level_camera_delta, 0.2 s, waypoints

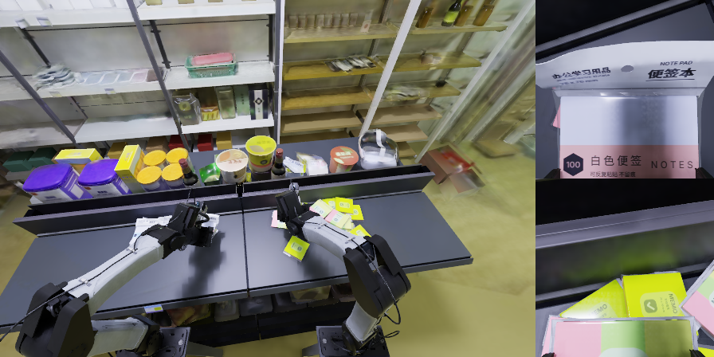R 96 744 476, 9 68 73, 100 -5 -7, 76. L -252 746 369, 9 86 50, 98 0 -19, 76. Camera 854, -1 76 65, 100 1 0

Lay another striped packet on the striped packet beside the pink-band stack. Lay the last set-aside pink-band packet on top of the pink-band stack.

R454502490497482500459 L473507498497497501459
